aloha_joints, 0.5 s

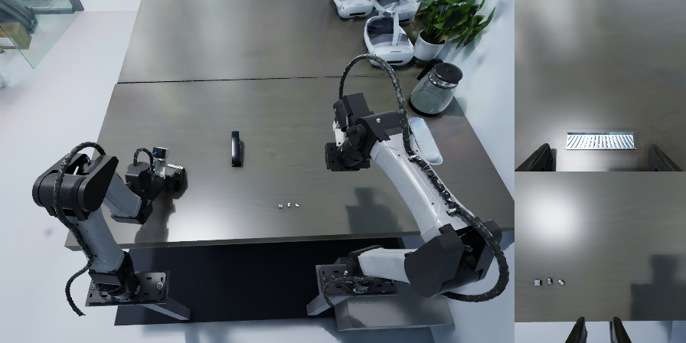R joints 14 73 71 -70 4 14, 257 -259 192, 30 1 -95, 0 -100 -1, 22. L joints -8 108 19 60 8 4, 372 236 13, 84 -26 -47, -29 -96 1, 74. Camera -150 -26 833, 52 -2 -85, -4 -100 1
[-0.132, 1.886, 0.338, 1.047, 0.146, 0.066, 0.80, 0.243, 1.272, 1.233, -1.229, 0.065, 0.236, 0.24]

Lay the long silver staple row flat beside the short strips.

[-0.131, 1.946, 0.351, 1.116, 0.152, 0.070, 0.80, 0.243, 1.272, 1.233, -1.229, 0.065, 0.236, 0.25]
